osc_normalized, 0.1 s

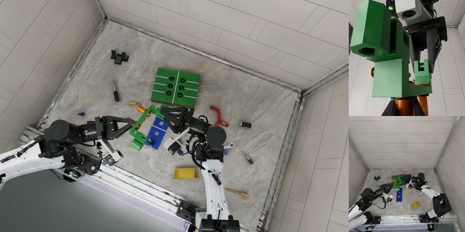R 286 -22 345, -2 100 8, -30 7 -95, 26. L 210 56 372, 56 -83 7, 11 -1 -99, 19. Camera 128 -128 1012, 24 10 -97, 40 -92 0

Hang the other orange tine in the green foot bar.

[0.000, 0.000, 0.000, 0.000, 0.000, 0.000, 1.00, -0.006, 0.004, 0.002, 0.010, 0.063, -0.001, 1.00]
